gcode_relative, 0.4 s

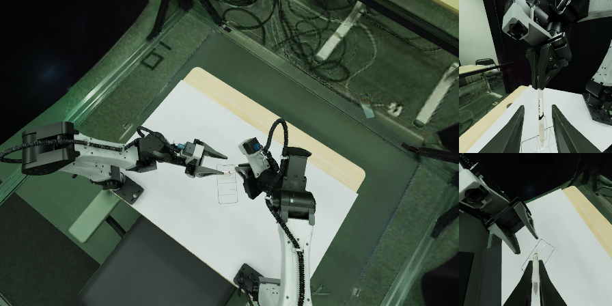R 234 -49 245, 2 79 -61, 93 -24 -28, 9. L 217 3 225, 35 -93 8, -93 -36 -1, 42. Camera 63 -130 996, 24 17 -96, 57 -82 0

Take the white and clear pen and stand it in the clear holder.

T1 G91 G1 X-4.3 Y2.0 Z0.3 A-3.6 B-1.3 C0.0 S2.8
T2 G91 G1 X21.4 Y37.8 Z21.2 A2.6 B1.2 C3.8 S41.7
